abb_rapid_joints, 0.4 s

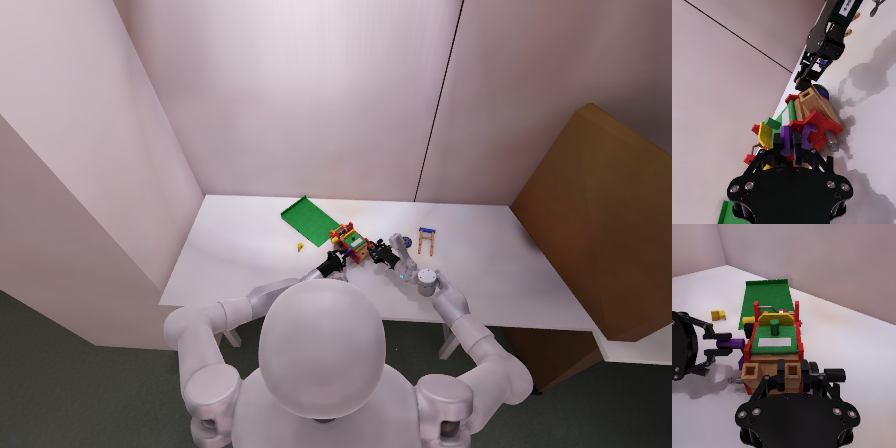R joints 41 44 -58 -78 55 0 16, 603 -128 80, 71 67 -21, 68 -73 -1, 18. L joints -60 32 98 -80 -13 -4 25, 572 -25 80, 73 -68 -5, -41 -38 -83, 14. Camera -122 -31 1109, 63 4 -78, 4 -100 -1
T_ROB_R: MoveAbsJ [41.1,44.4,-58.3,-77.6,54.8,-0.5,16.4], vmax, fine, tool0;
T_ROB_R: g_MoveTo 18.1;
T_ROB_L: MoveAbsJ [-59.8,32.1,97.6,-79.8,-12.8,-4.0,24.9], vmax, fine, tool0;
T_ROB_L: g_MoveTo 14.1;

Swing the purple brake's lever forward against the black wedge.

T_ROB_R: g_MoveTo 3.6;
T_ROB_L: MoveAbsJ [-57.7,33.1,93.1,-77.9,-26.6,-11.8,17.4], vmax, fine, tool0;
T_ROB_L: g_MoveTo 11.3;
